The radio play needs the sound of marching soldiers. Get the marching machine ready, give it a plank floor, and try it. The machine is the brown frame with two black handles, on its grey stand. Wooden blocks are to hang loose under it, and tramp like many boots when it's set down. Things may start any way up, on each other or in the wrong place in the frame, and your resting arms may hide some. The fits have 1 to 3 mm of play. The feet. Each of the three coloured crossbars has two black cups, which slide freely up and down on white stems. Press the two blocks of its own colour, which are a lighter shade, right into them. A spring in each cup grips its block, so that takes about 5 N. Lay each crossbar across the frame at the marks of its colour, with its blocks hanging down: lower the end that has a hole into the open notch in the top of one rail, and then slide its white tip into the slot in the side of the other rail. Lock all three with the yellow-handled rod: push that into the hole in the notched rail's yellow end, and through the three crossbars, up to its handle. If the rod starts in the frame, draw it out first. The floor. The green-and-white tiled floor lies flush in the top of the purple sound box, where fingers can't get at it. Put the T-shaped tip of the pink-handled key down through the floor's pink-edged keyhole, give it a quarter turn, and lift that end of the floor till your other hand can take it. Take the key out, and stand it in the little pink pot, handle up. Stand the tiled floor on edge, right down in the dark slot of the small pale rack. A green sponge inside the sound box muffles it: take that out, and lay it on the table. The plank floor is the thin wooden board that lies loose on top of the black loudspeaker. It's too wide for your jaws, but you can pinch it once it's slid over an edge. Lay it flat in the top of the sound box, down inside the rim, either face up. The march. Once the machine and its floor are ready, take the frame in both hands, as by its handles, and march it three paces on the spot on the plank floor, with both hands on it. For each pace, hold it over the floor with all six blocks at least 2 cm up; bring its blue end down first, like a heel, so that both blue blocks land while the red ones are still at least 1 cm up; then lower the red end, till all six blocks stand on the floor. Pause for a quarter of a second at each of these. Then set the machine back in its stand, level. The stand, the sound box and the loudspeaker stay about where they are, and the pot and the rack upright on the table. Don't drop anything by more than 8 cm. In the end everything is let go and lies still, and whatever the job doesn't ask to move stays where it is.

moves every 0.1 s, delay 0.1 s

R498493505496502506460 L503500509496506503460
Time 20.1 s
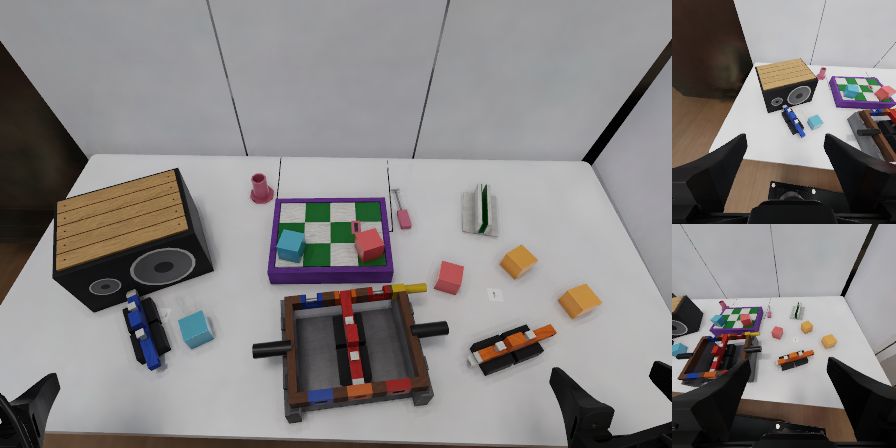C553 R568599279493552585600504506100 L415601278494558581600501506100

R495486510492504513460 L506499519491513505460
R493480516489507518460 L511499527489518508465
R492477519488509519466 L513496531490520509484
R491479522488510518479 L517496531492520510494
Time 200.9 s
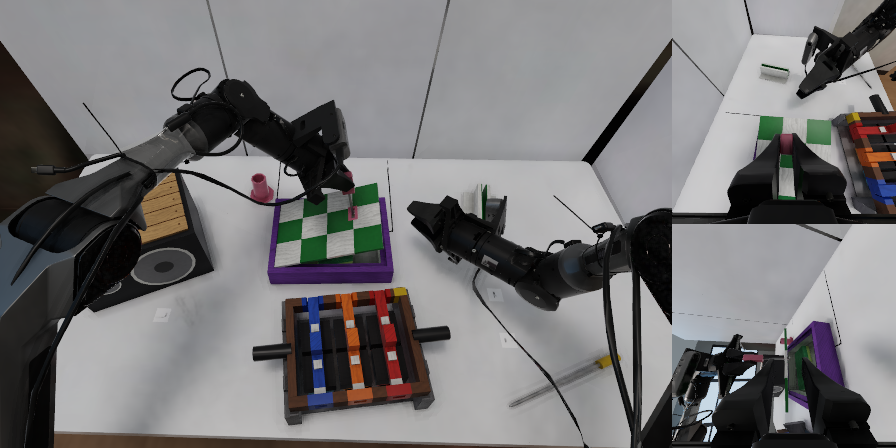C553 R534630356432521571529596500035 L507618362572569504506500400014

hold
R489501509
R479503519
R472504527
R473504531
R482503523
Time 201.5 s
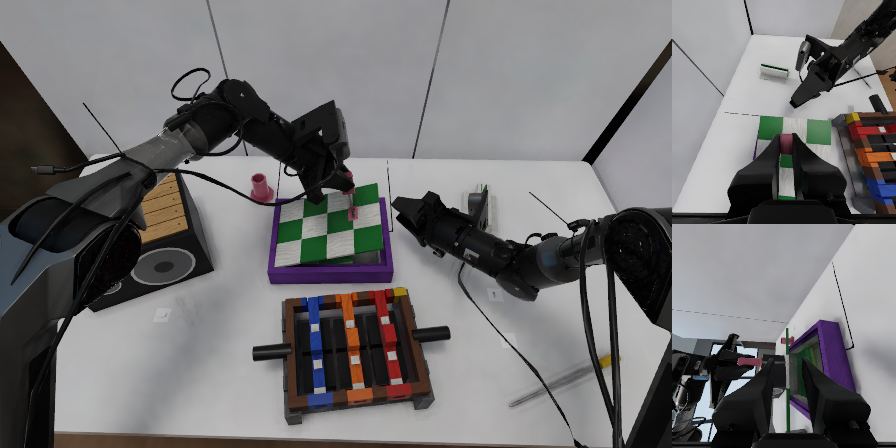C553 R527632361431521569530596501035 L507618362572569504506499400014

R486503521500503500500
R487503520
R487503520
R490501516
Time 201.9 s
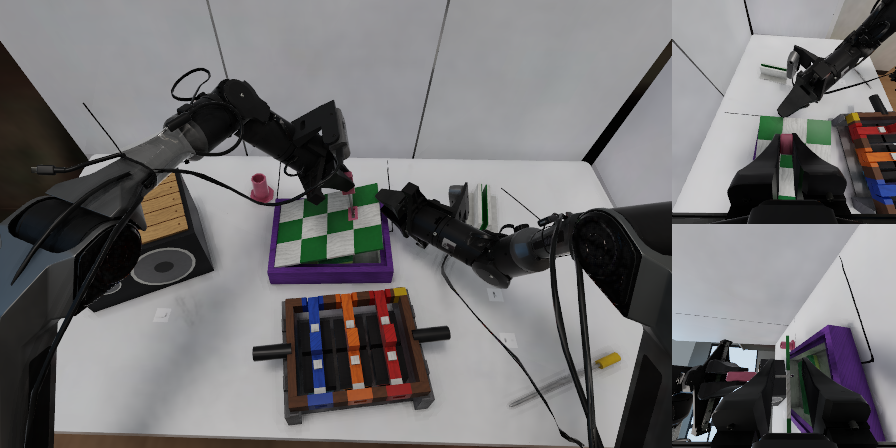C553 R521634367431521570530596501035 L507618362572569504506499400014

R493500514
R495500513
R495500512
R495500511
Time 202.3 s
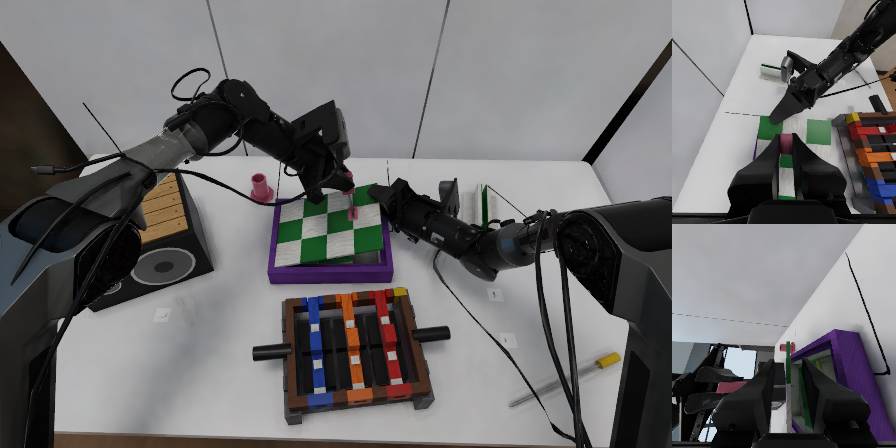C553 R518634370432521570530595501035 L507618362572569504506499400014

R496500511
R496499511
R496499511
R497499509
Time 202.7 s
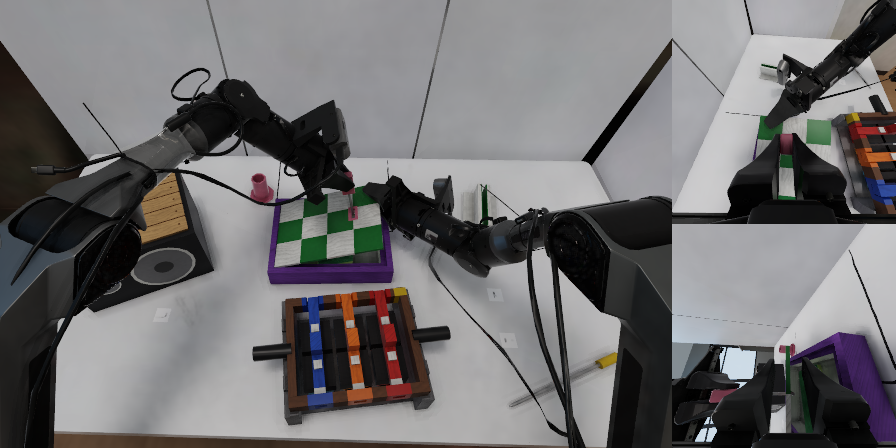C553 R516635372432521570530595501035 L507618362572569504506499400014

R499499507
R500498506
R501498505499502501464
R501497505499502501464
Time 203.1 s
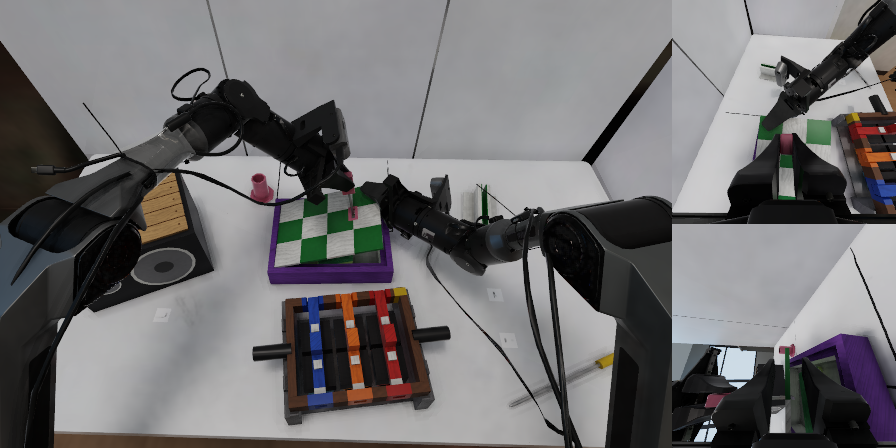C553 R515636373432521570530595501027 L507618362572569504506499400014

R501498504500501501480
R501499503500501500495
R501498502500501500495
R501498502500500500495
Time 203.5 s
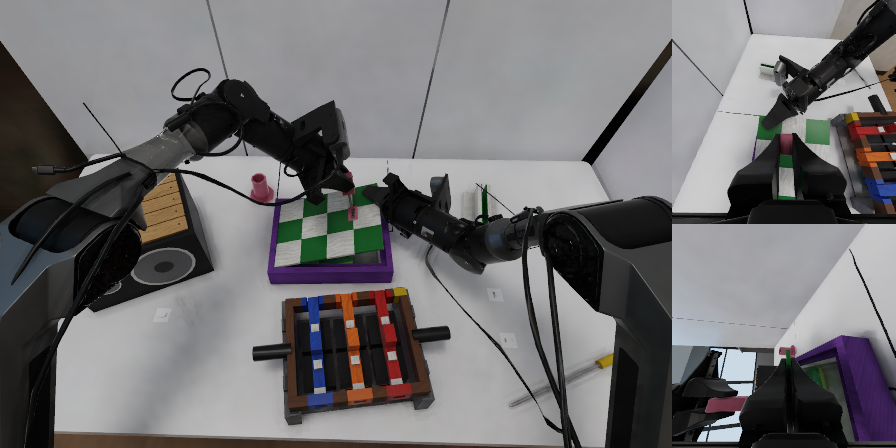C553 R515635373432521570530595500005 L507618362572569504506499400014

R501499502
R501498502
R500499500
hold
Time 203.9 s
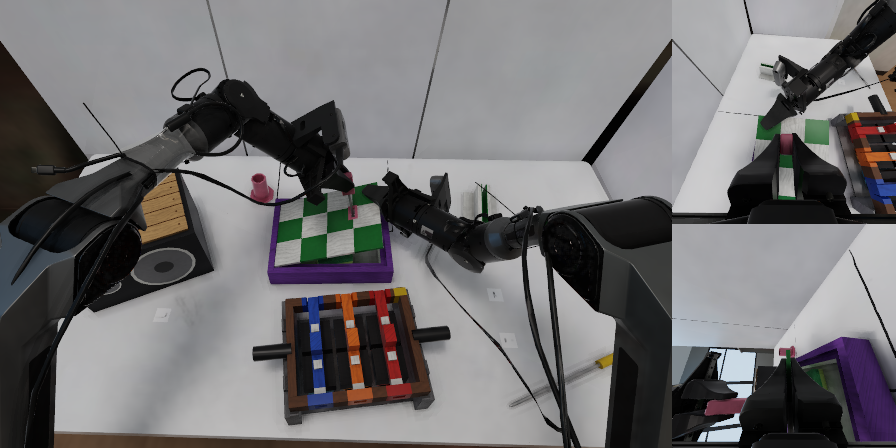C553 R515635374433522571530595500005 L507618362572569504506499400014

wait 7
L500502499
L501504497
L502506496500501499490
L502505497498494499490
L501504499497486499490
L501502501497480500490
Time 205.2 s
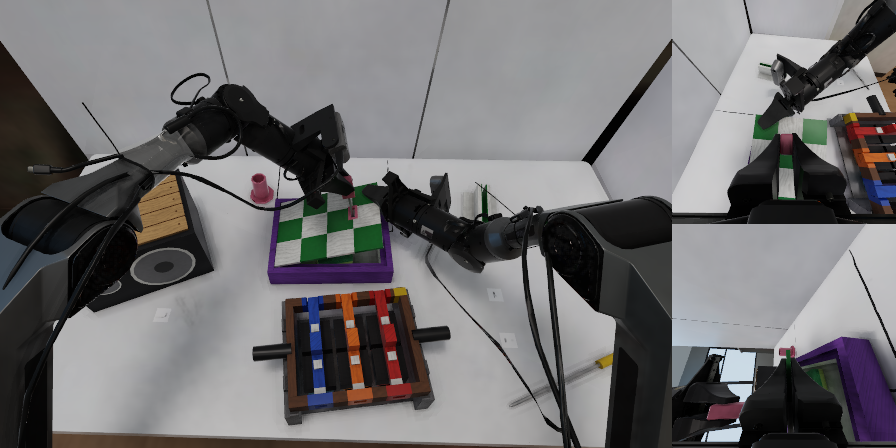C553 R515635374433522571530595500005 L507619361572569505509497400014

L501502502496477500490
L501502502496476500490
L501502503496476500490
L501502503497476500490
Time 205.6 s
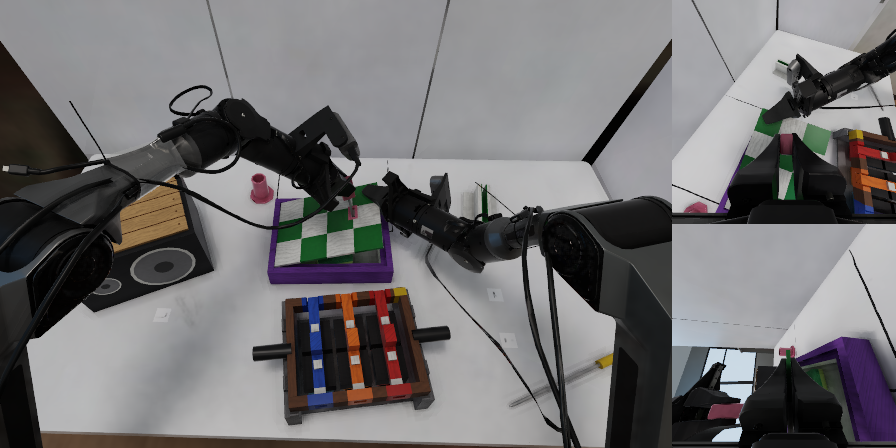C553 R515635374433522571530595500005 L507619361569570519534492406014

L501501503497476500490
L500501502497476500490
L500500502497476500490
L500500503498477499490
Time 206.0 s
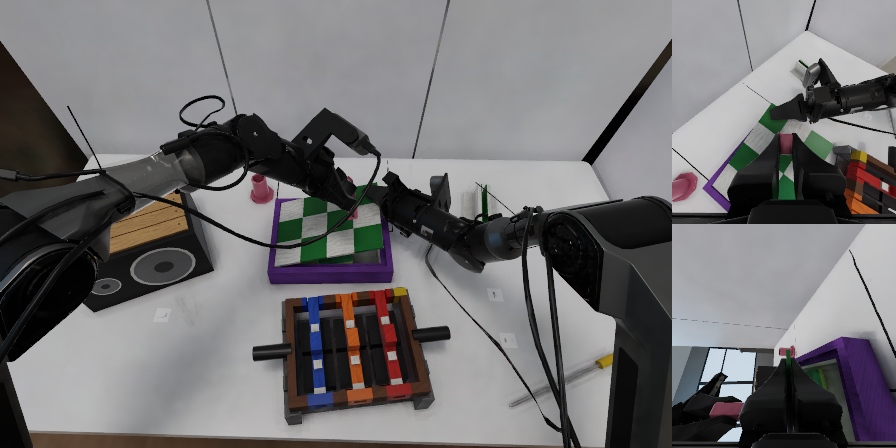C553 R515635374433522571530595500005 L507620361561572533558488419014

L500500503498477499490
L500500503498477500490
L500499502498477500490
L501498502498477500490
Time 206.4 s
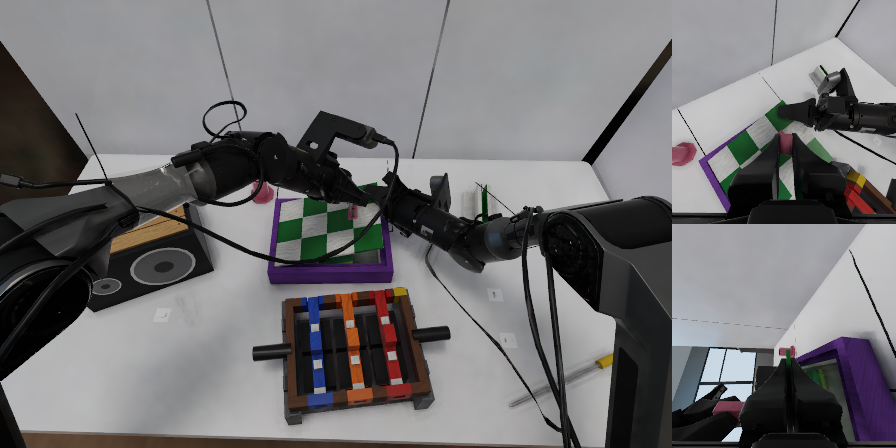C553 R515635374432522571530595500005 L507620361550574545577485438014

L500499503498477500490
L500498503498477500490
L500499503498477500490
L500501502497477500490
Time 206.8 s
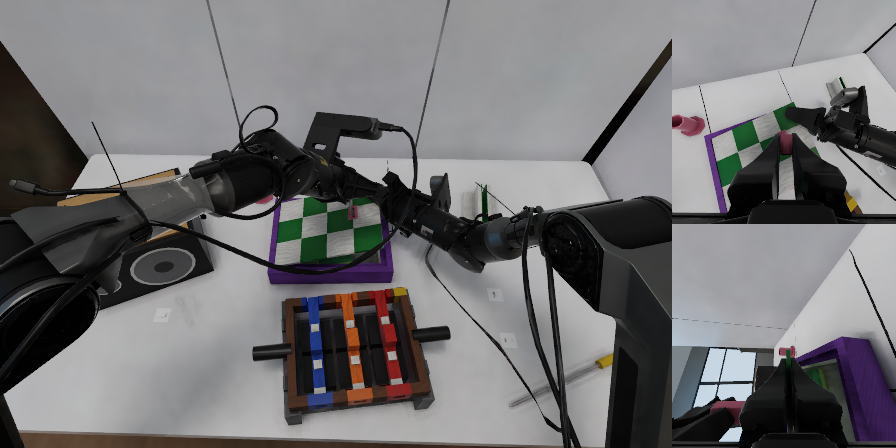C553 R515635374432522571530595500005 L506619362536576555591483462014

L501503502496477501490
L501504501496477501490
L500504501496477501490
L500503501498485501490
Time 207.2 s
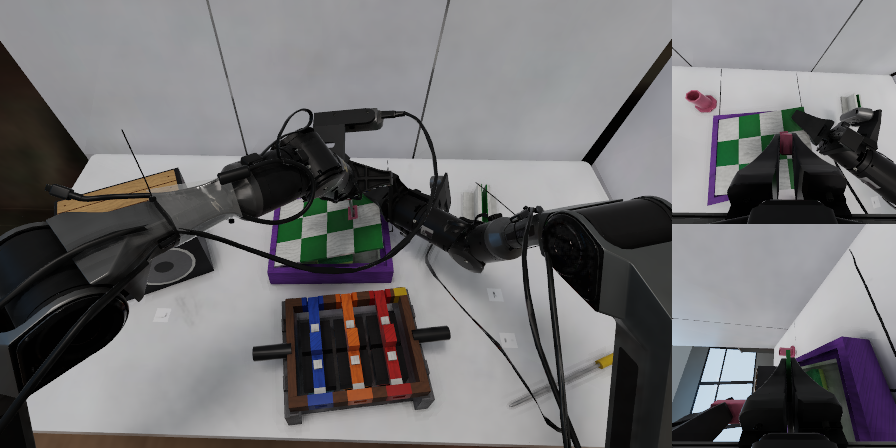C553 R515635374432521571530595500005 L506619362521578559598482489014

L501503501500493501490
L502503501
L503502501
L503503501
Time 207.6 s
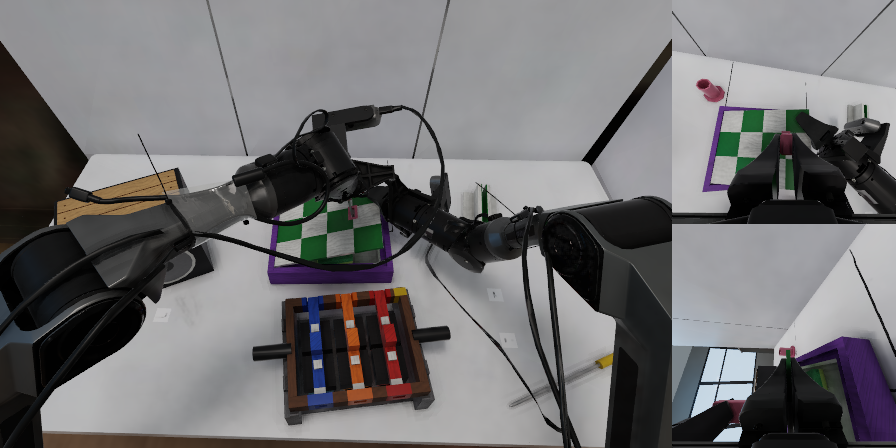C553 R515635374432521571530595500005 L505619362515579559598482500014

L503503501
L503502501
L502501501
hold
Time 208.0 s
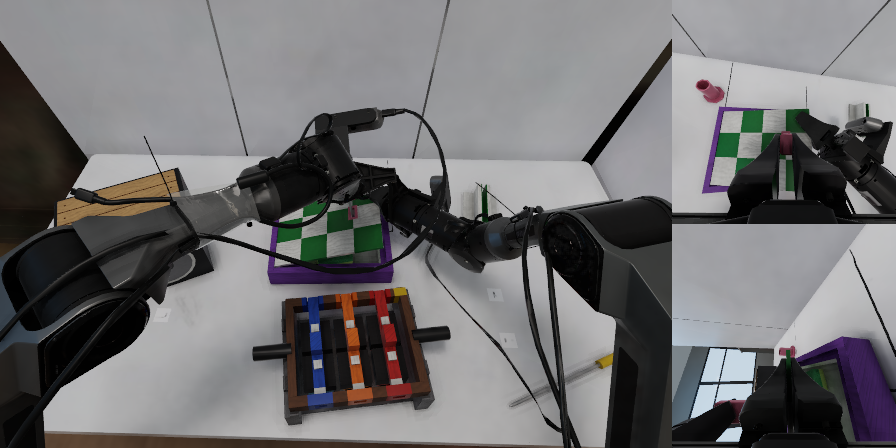C553 R515635374432521571530595500005 L506620362514579560599483499014

hold
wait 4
L501499502
L501498504500499499490
L500497504
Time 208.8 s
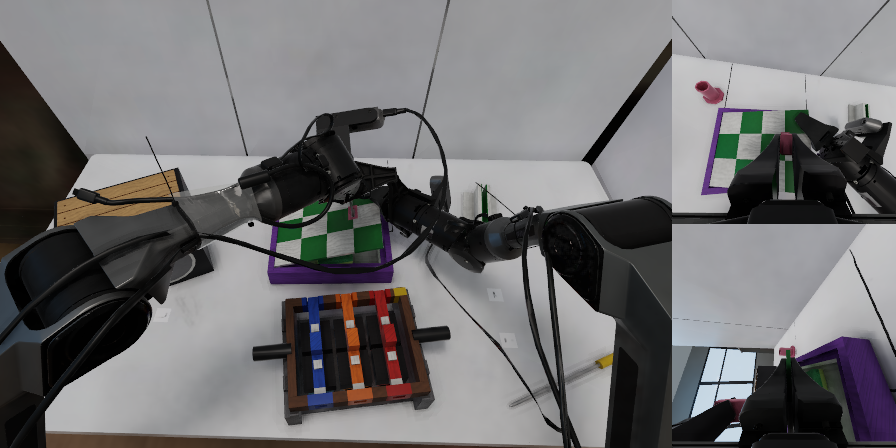C553 R515635374432521571530595500005 L506620363514579560599483499014

L499497502
L499497501
L498496501
L499496501
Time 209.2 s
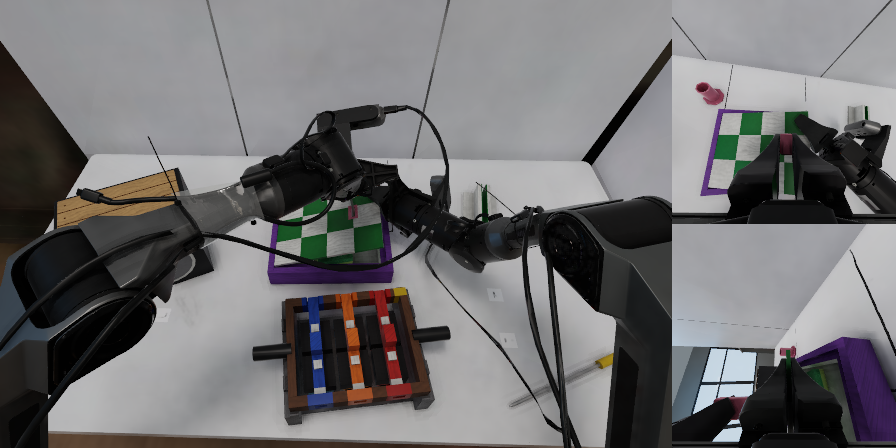C553 R515635374432521571529596500005 L506619363513579560599483500014

L498496501
L498496500
L498496500
L498494500
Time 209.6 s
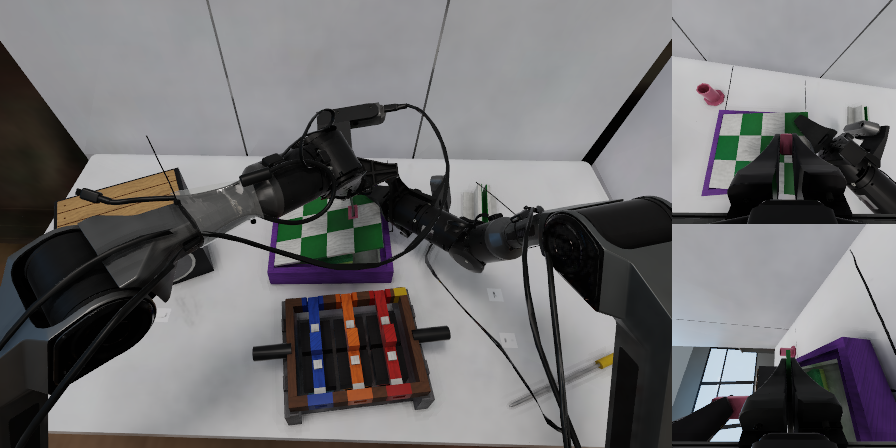C553 R515635374432521571529596500005 L506619363513578561599484499014

L497492500
L496490500
L495489500
L495489500
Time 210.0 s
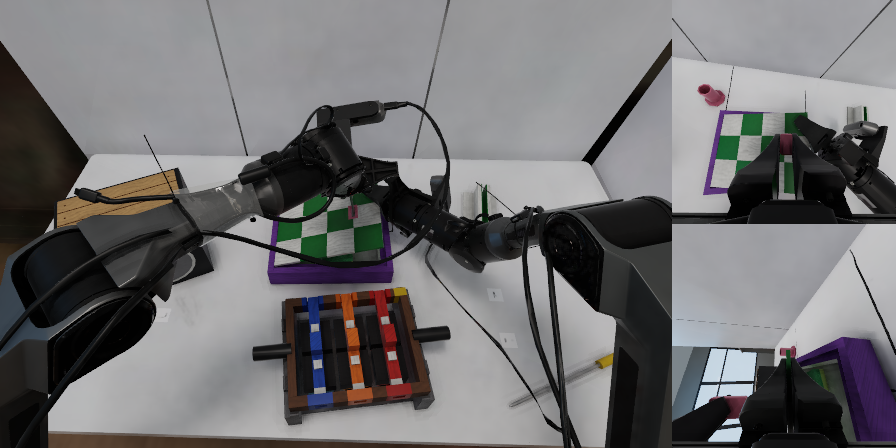C553 R515635374432521571529596500005 L506618363513579560599484499014

L495488499
L494486499
L494485499
L494486500
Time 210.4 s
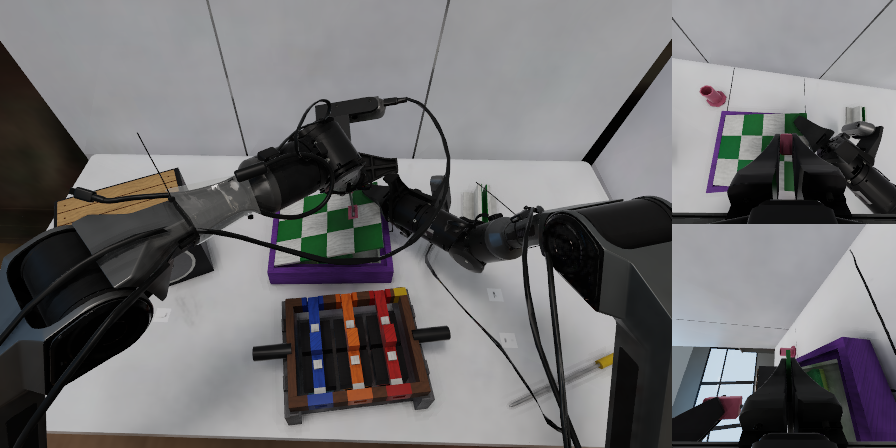C553 R515635374432521571529596500005 L506616363514579560599484499014

L494489500
L494493500
L495495499
L495495499
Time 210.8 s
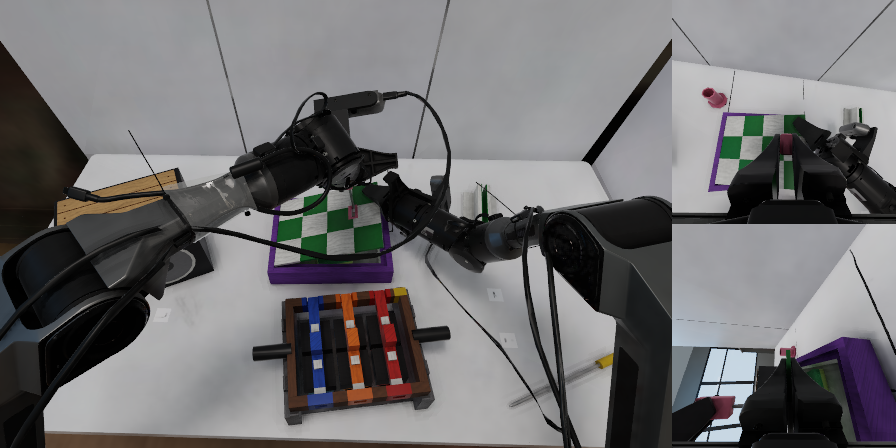C553 R515635374432521571529596500005 L506614363514578560599483499014

L495495499
L495495499
L496496500
L497498500
hold
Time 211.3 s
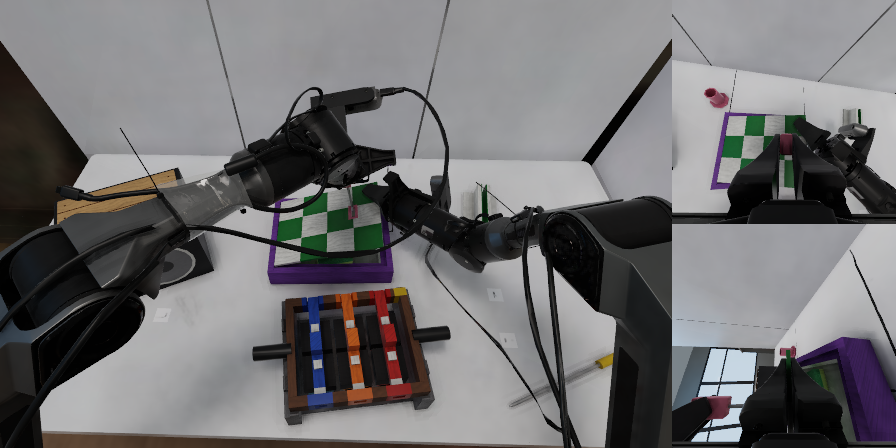C553 R515635374432521571529596500005 L505613363514579560598482500014

hold
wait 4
L498493503
L495487506
L486490514500501502490
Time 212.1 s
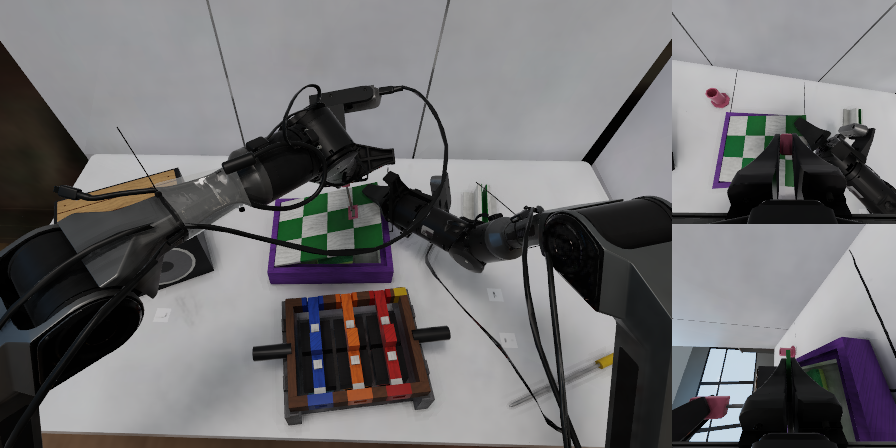C553 R515635374432521571530595500005 L504612363514579560598483500014

L477498520500501504490
L470506525500501505490
L467511527500501506490
L468513528500501505490
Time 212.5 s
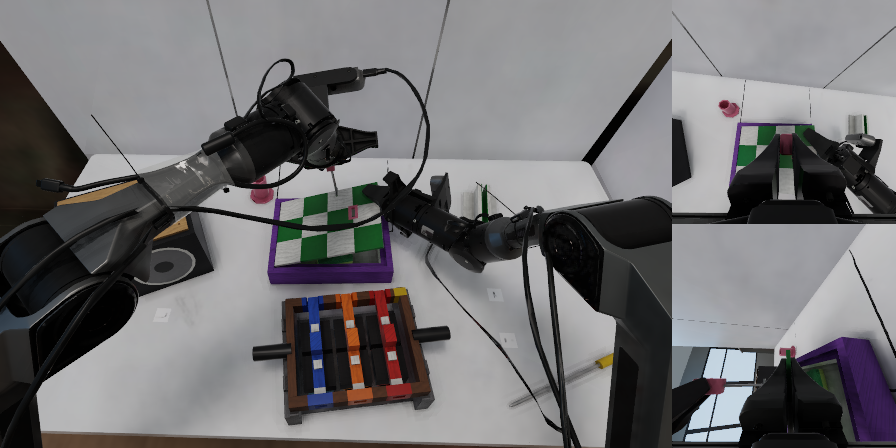C553 R515635374432521571530595500005 L498609369513579560599485499014

L479512521500501503490
R500494500 L480511521500502503490
R501488501 L478510522501503503490
R502484501 L473510526501503504490
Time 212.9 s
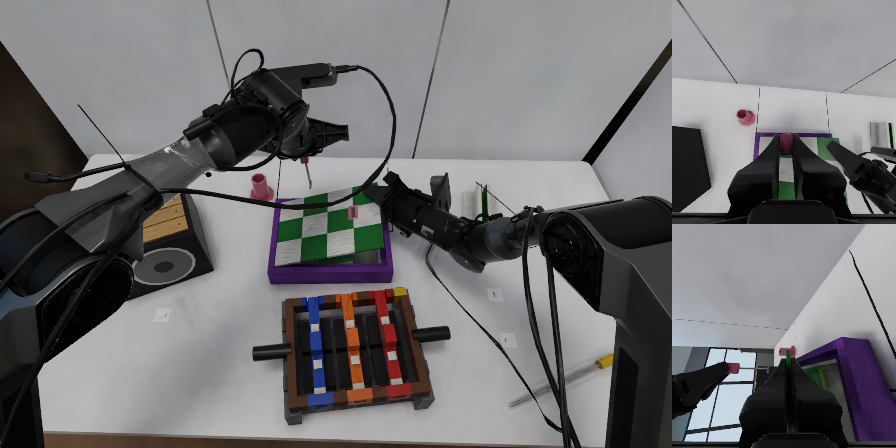C553 R515635374432521571530595500005 L487611377508580559600490500014

R502484501 L478509521501502502490
R502480501 L476510521501501502490
R503476501501501500495 L473510521501502503490
R504472502 L470511523501502504490
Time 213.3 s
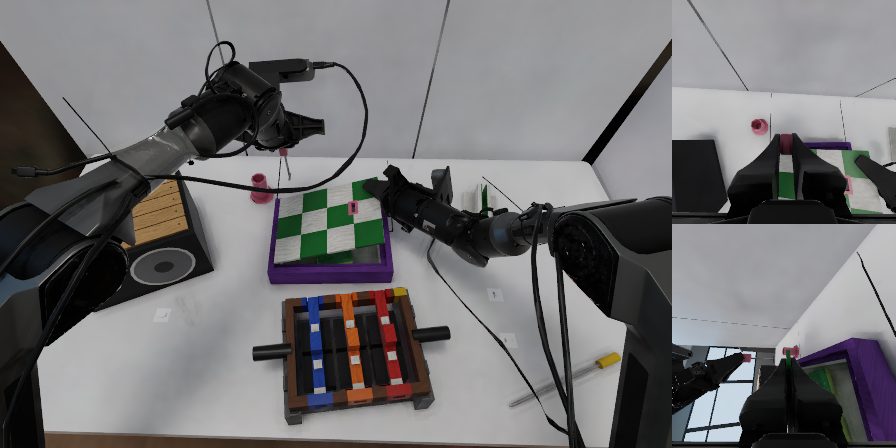C553 R515632374432522570531595500005 L477613383506580560600494499014

R504476502 L477509519501502503490
R509472504503504498495 L475509518501502502490
R515465506506506495495 L473509519501502502490
R516466507506506494495 L478508517502502502490
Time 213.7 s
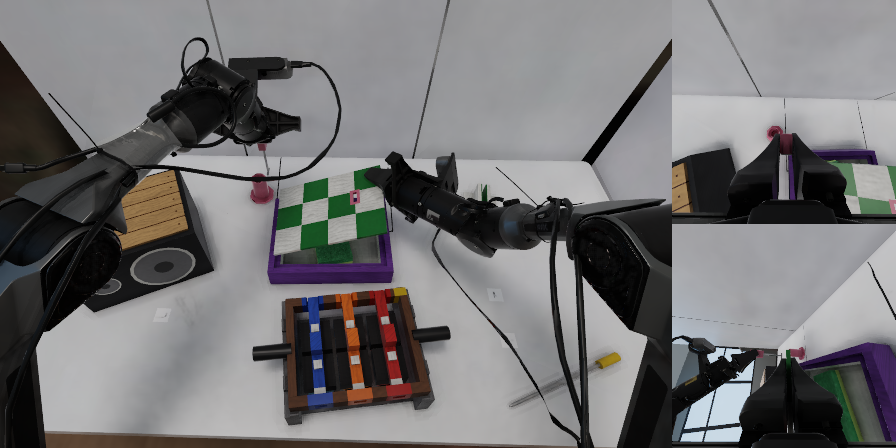C553 R515624374433522571532595501005 L467615389503580559600498498014

R520465508508507493495 L486512513
R523465510508509491495 L491515510
R524465511509509491495 L496518507
R526462512509510490495 L500517504
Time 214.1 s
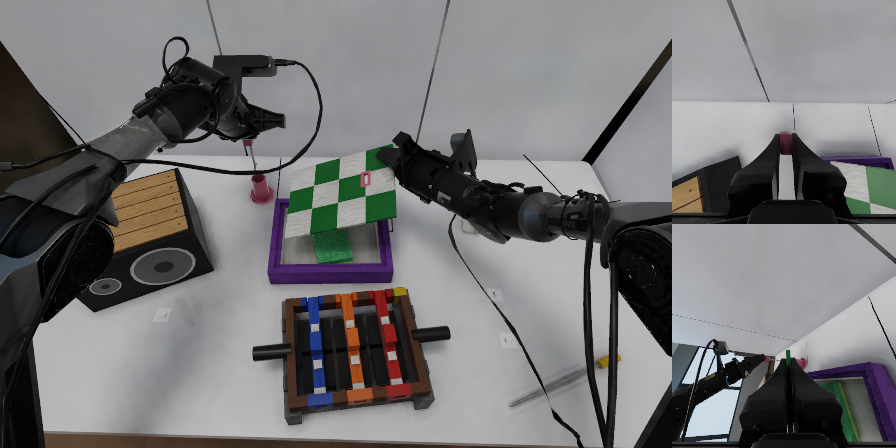C553 R521613376440522577543590508005 L460616393502579561600500497014

R527459512510510490495 L501514503
R526460512510509491495 L502511502
R528460512509510490495 L502510502
R529460512509510490495 L502510502
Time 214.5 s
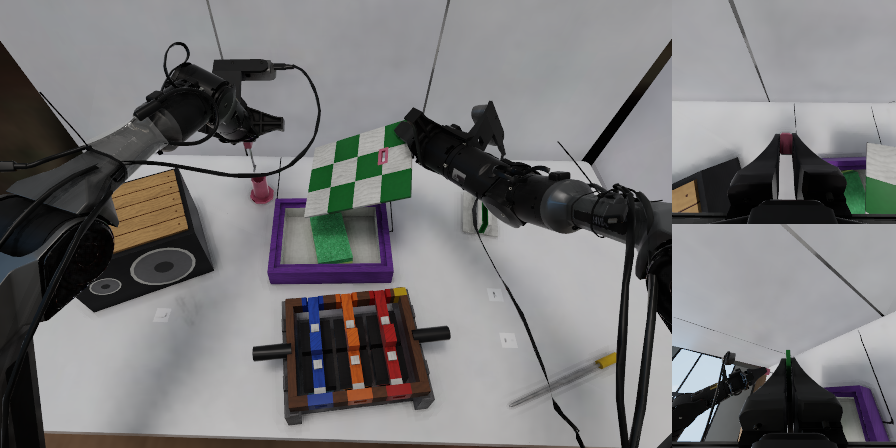C553 R528602379450521584555583512005 L460618394503579561600500496014

R528462511508510490495 L502510502
R530461512507511490495 L502508501
R531461512507511489495 L501506501
R530464511506511489495 L500502501
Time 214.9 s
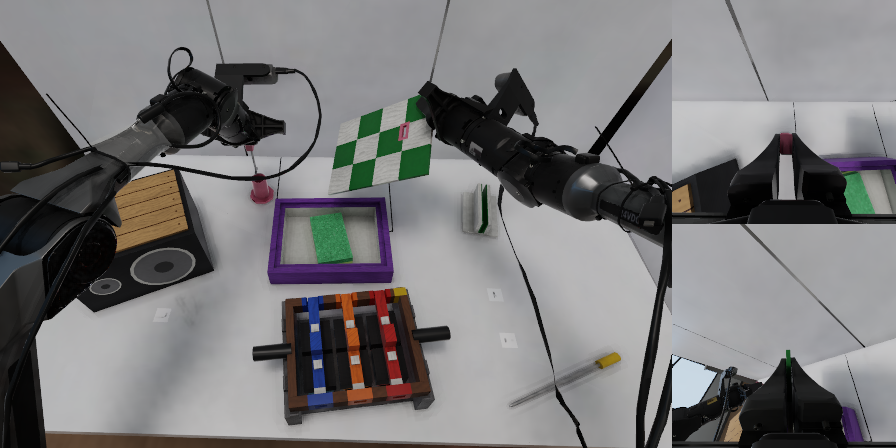C553 R537591383461520590566574513005 L460620394503580561600500496014

R532466510505511488495 L500500500
R534467511504512487495
R531471509503510489495
R534473510501511487495
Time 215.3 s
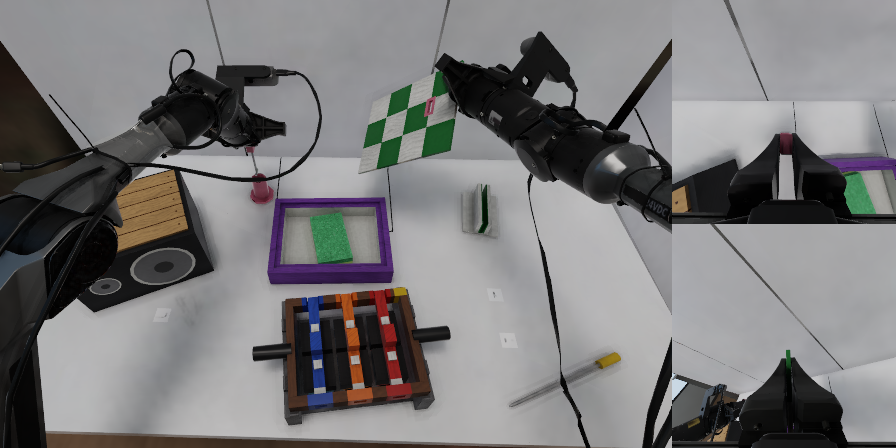C553 R545583386472520594577563509005 L460621394503580560600500496014

R537475511499512485495
R530481508499509488495
R531488508496509488495
R533495510493510486495
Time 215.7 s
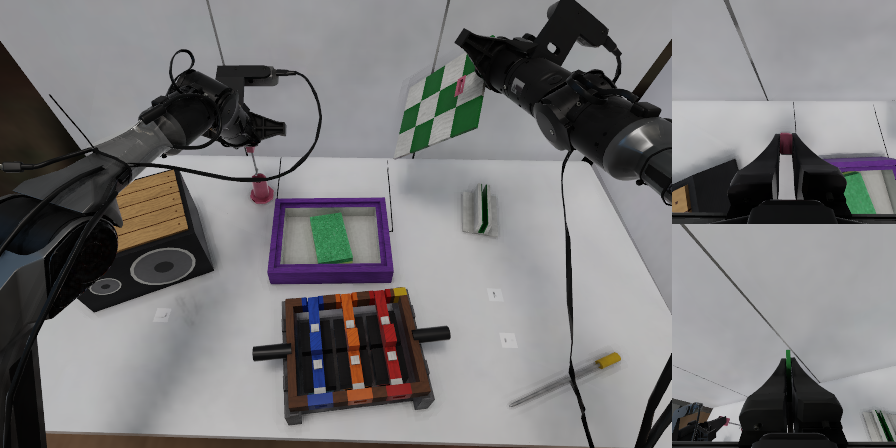C553 R556575390488524596587549499005 L460621394503580560600500496014

R536503511489510483495
R538512511486509483495
R534522508483507484495
R530529507481505485495
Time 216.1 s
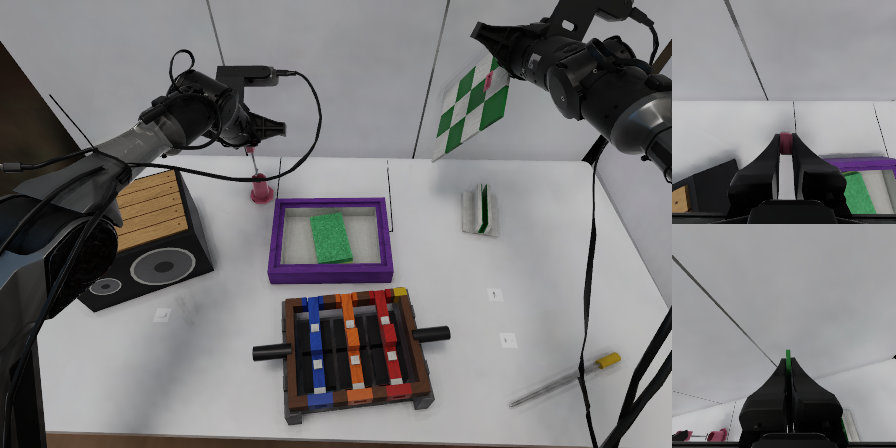C553 R567576393502536593594532485005 L460621394503580560600500496014

R526534504479503486495
R523537503479501488495
R516526501485500492495
R512524499487499494495
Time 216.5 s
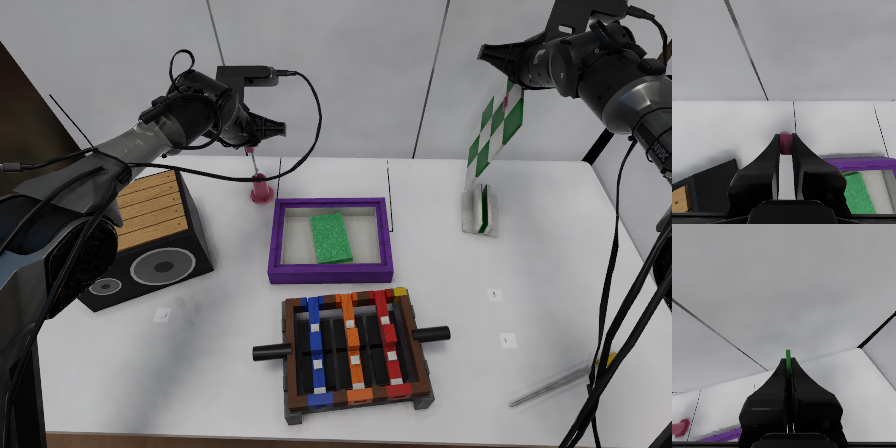C553 R575585395511554584596515478005 L460621394503580560600500496014

R510522499489499495495
R509521499489499495495
R509519499491499496495
R507516499493500498495
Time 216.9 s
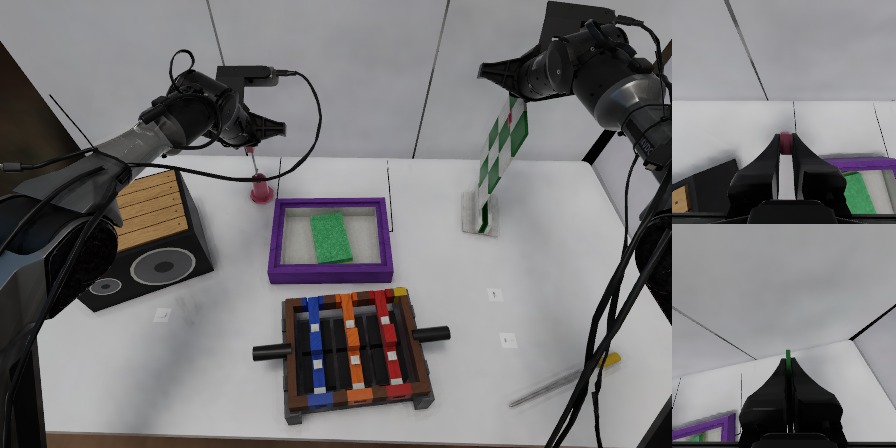C553 R578594394514565575598504478005 L460621394503580560600500496014

R505512500495500499495
R504509500496500499495
R504508500497500499495
R504508499
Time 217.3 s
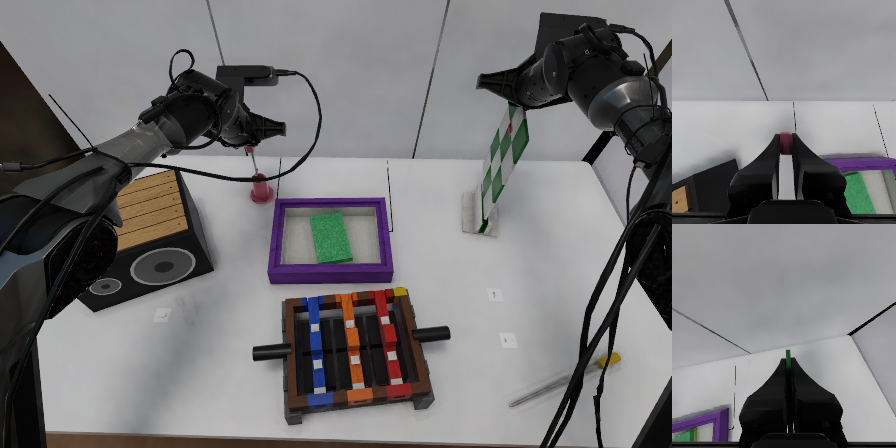C553 R579599394514569571598501479005 L460621394503580560600500496014

R504508499497500500495
R504509499
R503508499
R503505499
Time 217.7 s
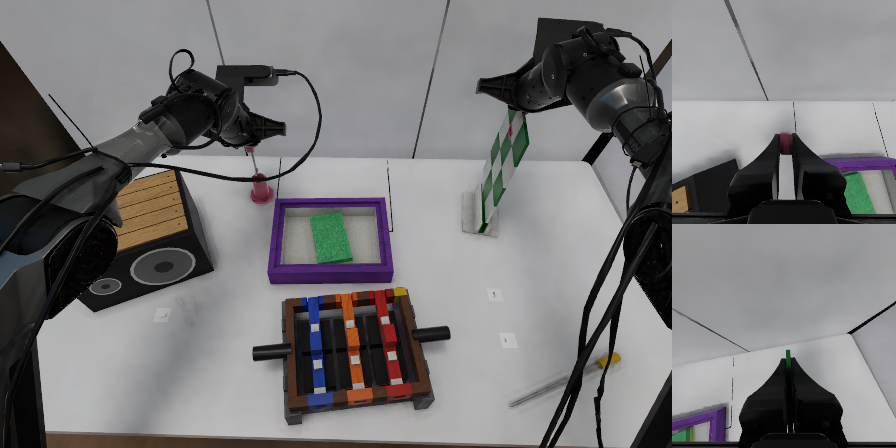C553 R579601394514570570598500480005 L460621394503580560600500496014

R502503499
R502503499
R502503499
R502503499
R502503499
R502502499
R501502499
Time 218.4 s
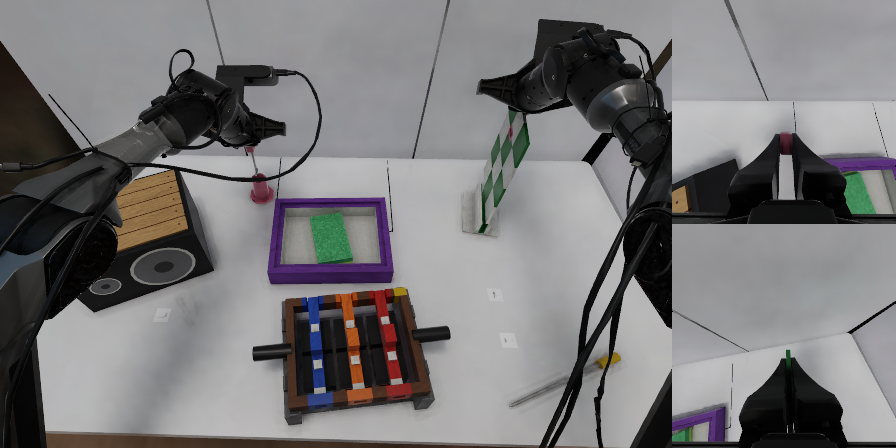C553 R580601394514571569598500479005 L460621394503580560600500496014

hold
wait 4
R500503499
R500505498
R500507498
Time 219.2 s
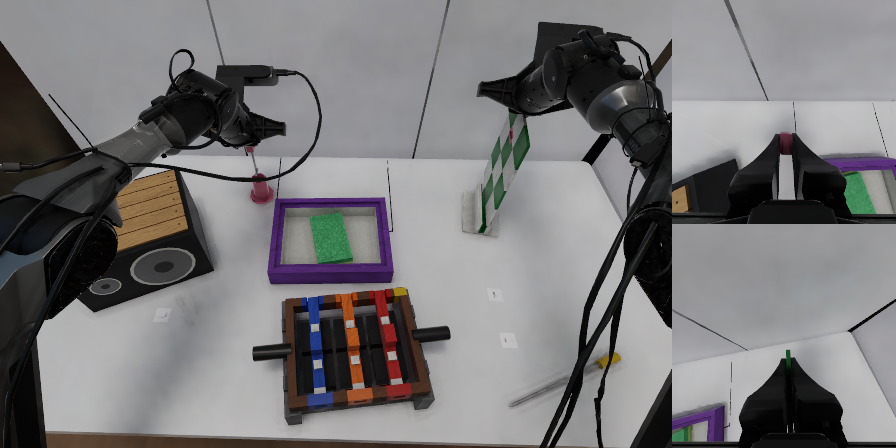C553 R580603393514572568598500479005 L460621394503580560600500496014

R500501500
R500495502
R500492502503501500495
R501490502503501500495
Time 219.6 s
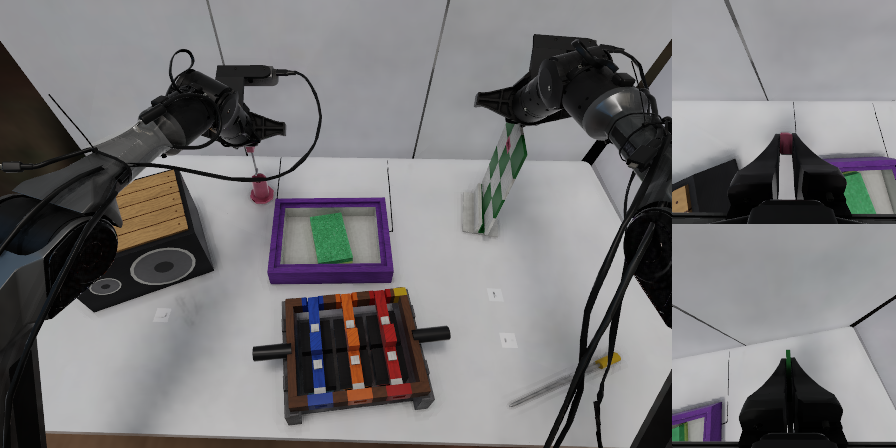C553 R580607392514574566598500479005 L460621394503580560600500496014

R501490502503500500495
R500490502503500499495
R500491502503500499495
R500492502
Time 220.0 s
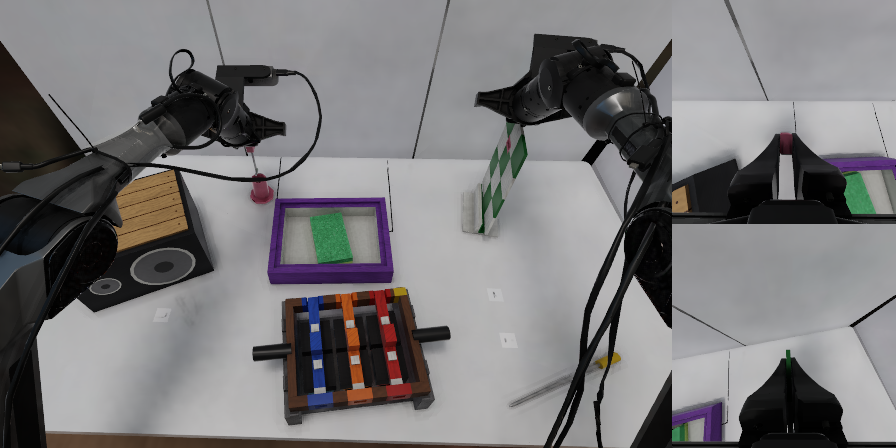C553 R580606392515573566598500479005 L460621394503580560600500496014

R499494502
R499497502
R499498501
R499499501
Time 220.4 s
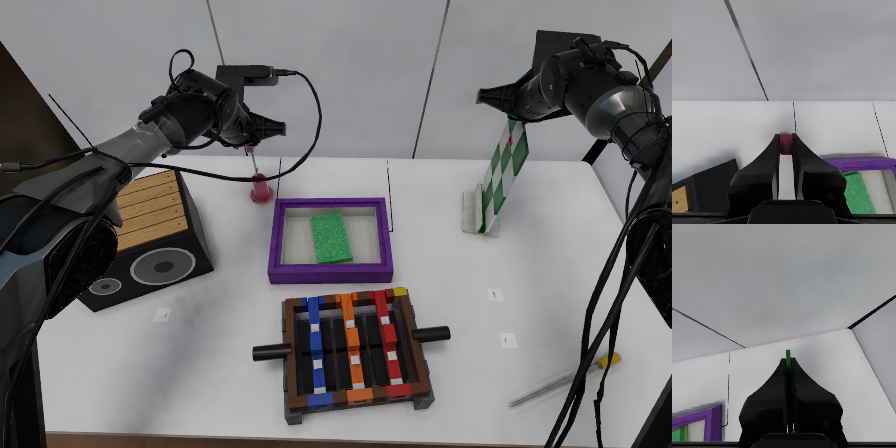C553 R581605393515572568598500479005 L460621394503580560600500496014

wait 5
R499499501
R499498501
R499500501
R500504500
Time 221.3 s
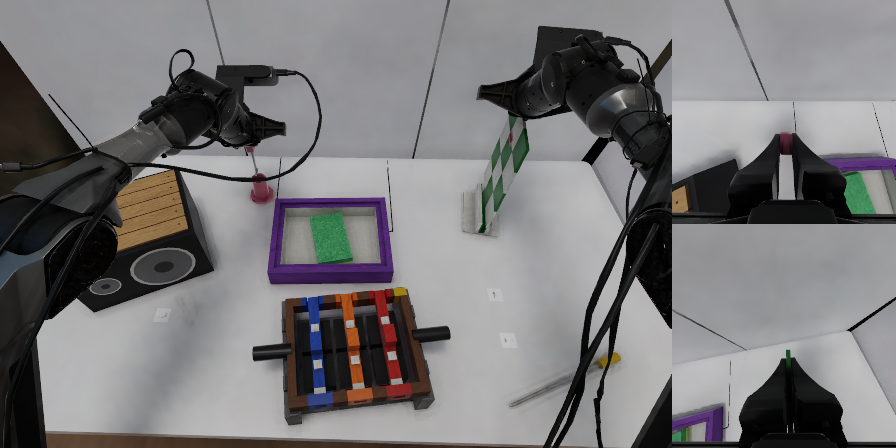C553 R581603393515571569598500479005 L460621394503580560600500496014

R501506499
R501507499
R500508499
R500508499
R500509499
R500510499
R500511498
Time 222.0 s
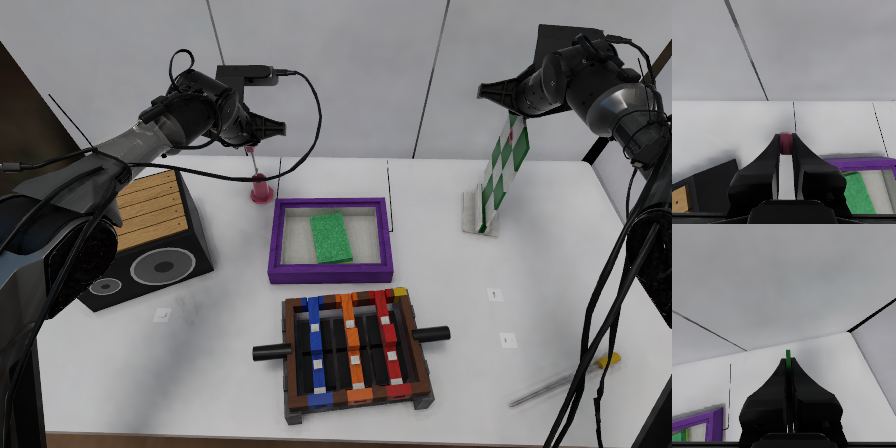C553 R581603394515570569598500479005 L460621394503580560600500496014

R500512498
R500513498
R500513498
R500515498
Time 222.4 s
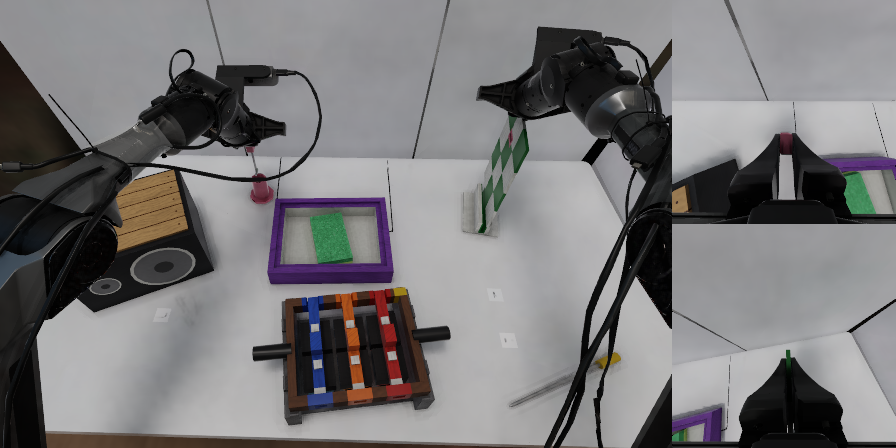C553 R581604394515570569598500479005 L460621394503580560600500496014

R501517498
R501515499
R500515499
R500517498
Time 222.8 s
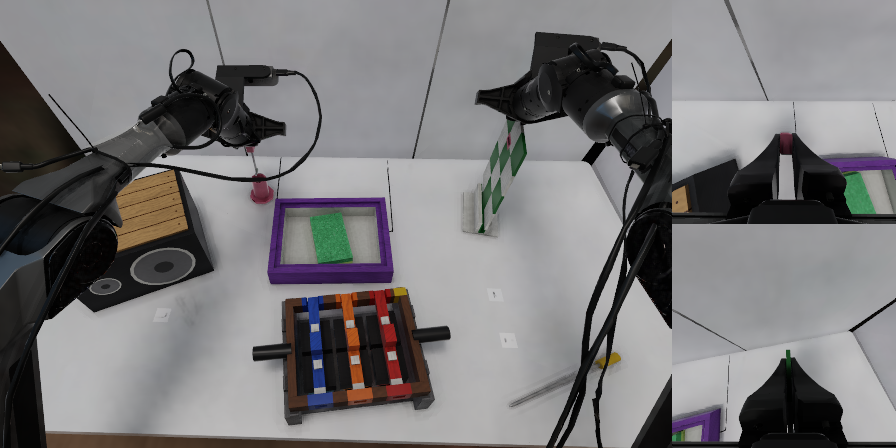C553 R581606394515570570598500479005 L460621394503580560600500496014

R500517498
R500518498
R500518499
R500517499
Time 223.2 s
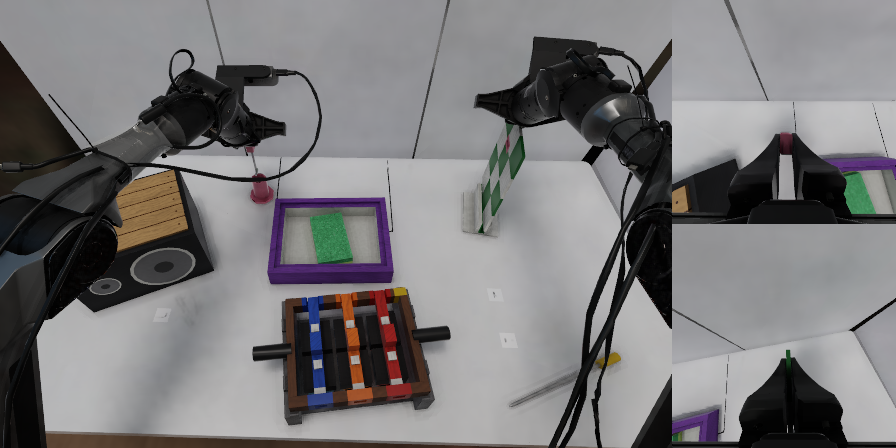C553 R581607394515570570598500479005 L460621394503580560600500496014

R500519498
R500520498
R500518498
R500515498
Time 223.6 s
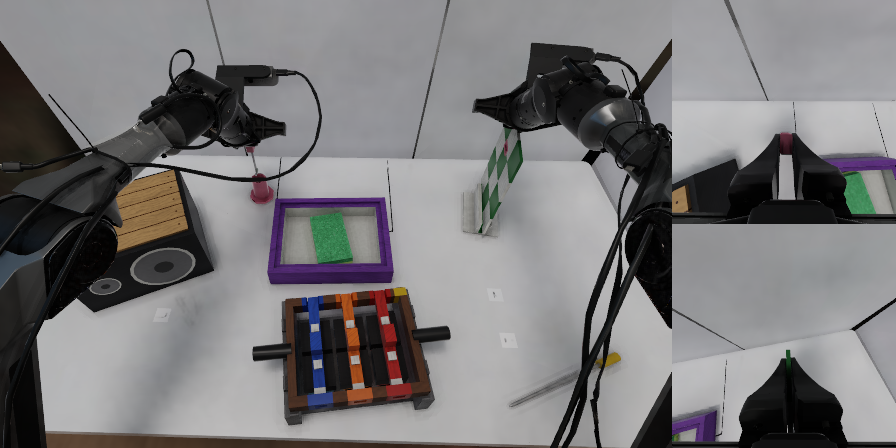C553 R581609394515570570598500479005 L460621394503580560600500496014

R501513498
R501512498
R500512498
R500510498
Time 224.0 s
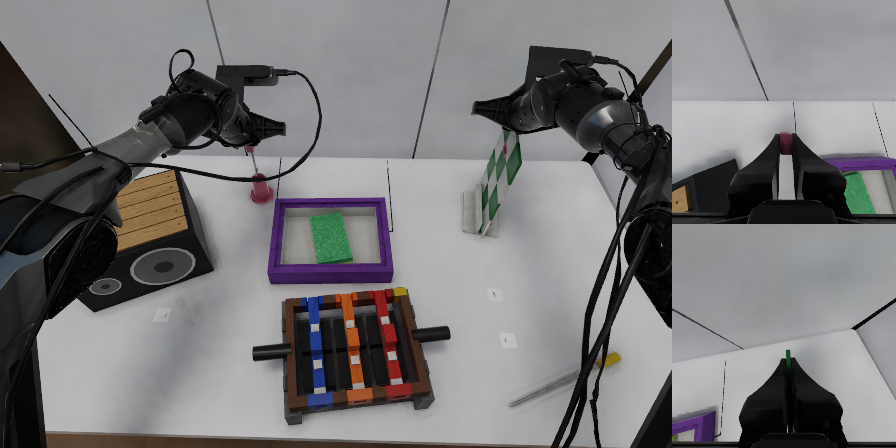C553 R581611394515570569598500479005 L460621394503580560600500496014

R500507499
R500503499
hold
hold
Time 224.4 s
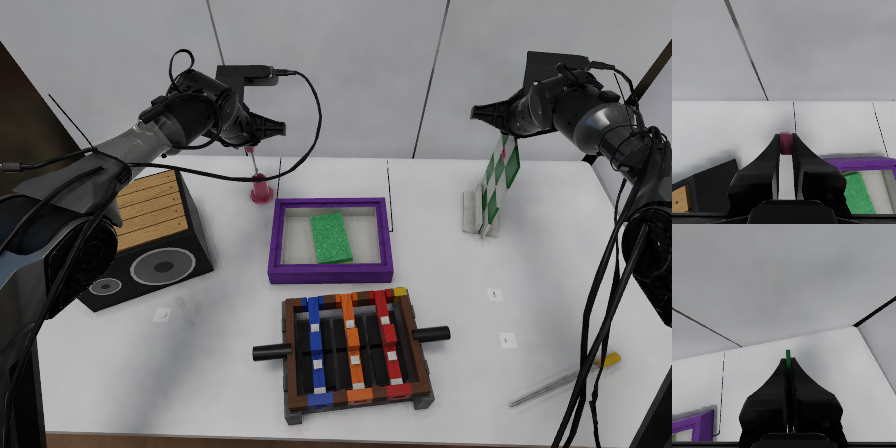C553 R581613393515571568598500479005 L460621394503580560600500496014

R500501500500500500517
R500501500500500500517
R500501500500500500512
hold
hold
